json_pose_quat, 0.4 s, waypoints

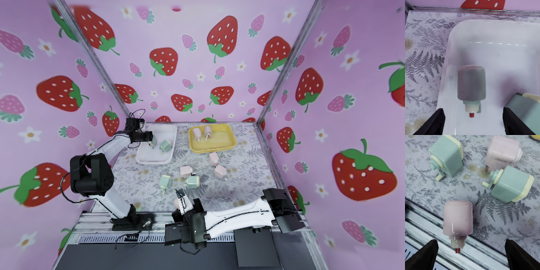R 53 20 136, 55 29 -78, 45 -89 -1, 79. L 481 331 140, 61 4 -79, 6 -100 0, 68. Camera -53 -57 801, 64 0 -77, -1 -100 0
{"right": {"position": [0.053, 0.020, 0.136], "rotation": [0.084, -0.918, -0.218, -0.320], "gripper": 0.079}, "left": {"position": [0.481, 0.331, 0.140], "rotation": [0.012, -0.946, -0.028, -0.321], "gripper": 0.068}}

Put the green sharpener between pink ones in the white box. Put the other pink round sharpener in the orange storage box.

{"right": {"position": [0.031, 0.048, 0.120], "rotation": [0.086, -0.908, -0.232, -0.338], "gripper": 0.080}, "left": {"position": [0.358, 0.286, 0.145], "rotation": [0.008, -0.965, -0.002, -0.262], "gripper": 0.080}}
